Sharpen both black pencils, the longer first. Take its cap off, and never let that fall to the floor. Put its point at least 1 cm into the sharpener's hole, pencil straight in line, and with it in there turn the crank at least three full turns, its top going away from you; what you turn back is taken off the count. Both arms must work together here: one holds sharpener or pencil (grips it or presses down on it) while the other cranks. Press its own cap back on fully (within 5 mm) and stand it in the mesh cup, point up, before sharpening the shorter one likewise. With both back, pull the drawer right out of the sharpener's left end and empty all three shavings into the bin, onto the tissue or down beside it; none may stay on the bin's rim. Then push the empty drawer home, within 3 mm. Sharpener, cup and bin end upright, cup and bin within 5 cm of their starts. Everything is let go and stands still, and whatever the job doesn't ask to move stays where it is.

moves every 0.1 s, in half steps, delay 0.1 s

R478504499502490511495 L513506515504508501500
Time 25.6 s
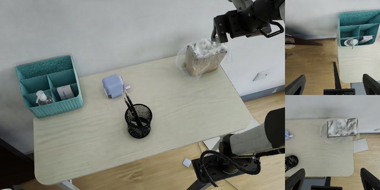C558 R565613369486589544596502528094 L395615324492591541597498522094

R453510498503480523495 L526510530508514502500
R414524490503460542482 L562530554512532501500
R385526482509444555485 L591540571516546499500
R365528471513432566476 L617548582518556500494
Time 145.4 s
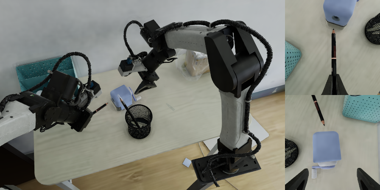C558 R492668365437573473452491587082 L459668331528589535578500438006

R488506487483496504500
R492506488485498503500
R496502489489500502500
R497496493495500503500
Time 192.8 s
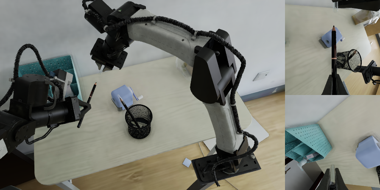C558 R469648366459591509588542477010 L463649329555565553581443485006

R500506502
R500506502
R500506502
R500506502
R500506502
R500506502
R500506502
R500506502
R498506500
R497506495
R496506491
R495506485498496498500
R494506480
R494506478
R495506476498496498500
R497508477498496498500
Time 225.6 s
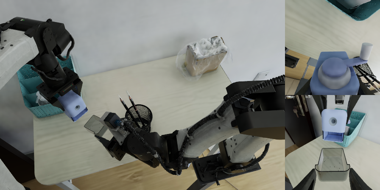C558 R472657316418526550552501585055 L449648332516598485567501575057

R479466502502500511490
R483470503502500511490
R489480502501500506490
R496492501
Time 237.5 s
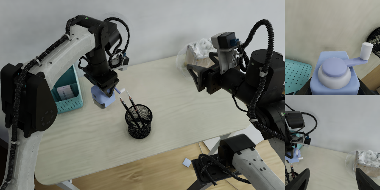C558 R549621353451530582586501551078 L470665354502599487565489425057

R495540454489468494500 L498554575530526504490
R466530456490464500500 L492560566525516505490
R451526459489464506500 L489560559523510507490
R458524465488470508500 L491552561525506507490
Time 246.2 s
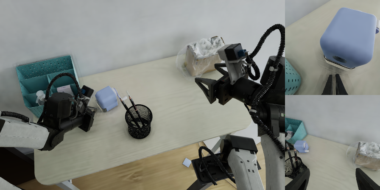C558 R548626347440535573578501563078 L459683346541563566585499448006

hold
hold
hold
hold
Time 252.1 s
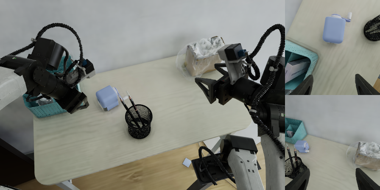C558 R548626347440535573578501563078 L453654340530592526569498428069

done
